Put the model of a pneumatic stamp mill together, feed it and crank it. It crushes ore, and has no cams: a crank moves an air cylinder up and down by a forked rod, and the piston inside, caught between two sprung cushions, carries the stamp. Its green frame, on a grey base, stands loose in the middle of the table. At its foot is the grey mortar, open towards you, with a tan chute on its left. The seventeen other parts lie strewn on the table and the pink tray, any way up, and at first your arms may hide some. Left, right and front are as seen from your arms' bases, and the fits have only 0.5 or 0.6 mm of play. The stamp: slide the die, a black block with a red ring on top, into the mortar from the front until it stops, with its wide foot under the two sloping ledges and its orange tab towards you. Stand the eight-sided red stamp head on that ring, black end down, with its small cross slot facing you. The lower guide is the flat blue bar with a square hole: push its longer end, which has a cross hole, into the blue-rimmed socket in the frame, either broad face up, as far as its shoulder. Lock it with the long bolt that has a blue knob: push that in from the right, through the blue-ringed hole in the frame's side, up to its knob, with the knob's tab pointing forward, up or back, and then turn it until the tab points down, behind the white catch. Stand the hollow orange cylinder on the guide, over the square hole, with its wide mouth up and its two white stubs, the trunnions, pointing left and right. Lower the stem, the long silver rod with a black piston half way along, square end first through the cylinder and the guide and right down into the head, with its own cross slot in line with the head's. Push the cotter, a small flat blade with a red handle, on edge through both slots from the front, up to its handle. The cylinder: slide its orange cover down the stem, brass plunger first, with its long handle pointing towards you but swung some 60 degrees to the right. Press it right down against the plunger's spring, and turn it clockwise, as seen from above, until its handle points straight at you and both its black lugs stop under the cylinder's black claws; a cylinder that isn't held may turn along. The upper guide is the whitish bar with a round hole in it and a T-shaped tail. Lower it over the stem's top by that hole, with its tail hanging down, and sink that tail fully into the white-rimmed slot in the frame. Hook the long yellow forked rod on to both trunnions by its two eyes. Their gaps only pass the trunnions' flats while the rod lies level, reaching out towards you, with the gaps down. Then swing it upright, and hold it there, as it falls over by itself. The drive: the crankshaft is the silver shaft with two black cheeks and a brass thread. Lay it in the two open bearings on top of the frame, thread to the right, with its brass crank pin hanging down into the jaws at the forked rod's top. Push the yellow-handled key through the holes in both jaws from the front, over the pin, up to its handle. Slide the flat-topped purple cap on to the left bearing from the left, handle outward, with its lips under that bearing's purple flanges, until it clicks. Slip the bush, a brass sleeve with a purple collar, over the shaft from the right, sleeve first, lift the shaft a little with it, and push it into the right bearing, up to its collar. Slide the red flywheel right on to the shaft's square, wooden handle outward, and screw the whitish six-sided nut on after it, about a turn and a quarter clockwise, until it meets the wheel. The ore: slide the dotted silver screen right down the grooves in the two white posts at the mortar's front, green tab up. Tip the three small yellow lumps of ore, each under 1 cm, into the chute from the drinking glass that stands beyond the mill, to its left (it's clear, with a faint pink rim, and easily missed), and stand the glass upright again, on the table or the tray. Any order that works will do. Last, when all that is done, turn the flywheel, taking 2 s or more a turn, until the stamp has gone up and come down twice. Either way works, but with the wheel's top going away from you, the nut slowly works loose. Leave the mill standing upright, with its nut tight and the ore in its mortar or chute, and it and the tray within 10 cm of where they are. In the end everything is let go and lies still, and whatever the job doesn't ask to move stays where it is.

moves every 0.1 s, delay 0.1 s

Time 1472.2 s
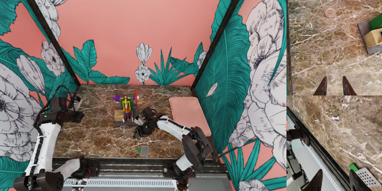C551 R487704321442578476566562542044 L406673348510585552598500481028

R518503464502474485500 L504499500
R519501466502474485500 L503498501
R520499467502474485500 L503497501
R519499471502474485500 L503497501501501499500
R519500474502474485500 L503497501
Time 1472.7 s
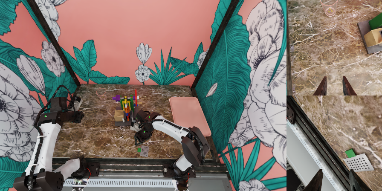C551 R491704310463587468558548566044 L406673348510585551598500481028

R517503479503475483500 L503497501
R515505484504476482500 L503497501
R510506490506477482500 L503496501
R508507494508478482500 L503496501
R506507498510479483500 L503496501
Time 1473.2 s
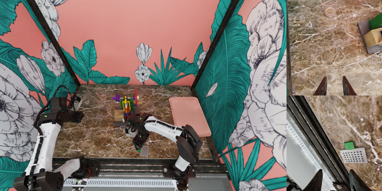C551 R492706304488595470542532585044 L406673348510585551598500481028

R505507500511479483500 L503496500
R504507503512480483500 L503496500
R502506504512480483500 L502496500
R502505504512482484500 L502496500
R503504503511483484500 L502496500
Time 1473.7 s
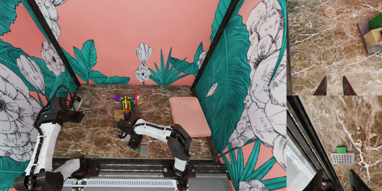C551 R490710305508599487523511597044 L406673348510585551598500481028

R501507504510486487500 L502496500
R499509505509488490500 L502496500
R506514502505492492500 L502496500
R511516500502495493500 L502496500
R515517497500498493500 L502497500
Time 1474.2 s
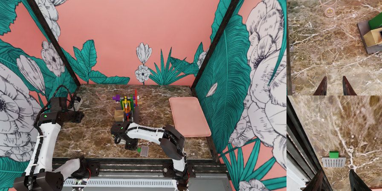C551 R487714307517598501509497600044 L406673348510585552598500481028

R518517495498499492500
R517515495497499493500
R516513495497500493500
R516512495497500493500
R512507493497499495500
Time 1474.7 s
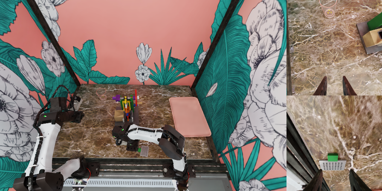C551 R490718307519598503508496600044 L406672348511585552598500481028

R509503493497500496500
R508501493497500497500
R508501493497500497500
R509501494497500496500
R510501494497500496500
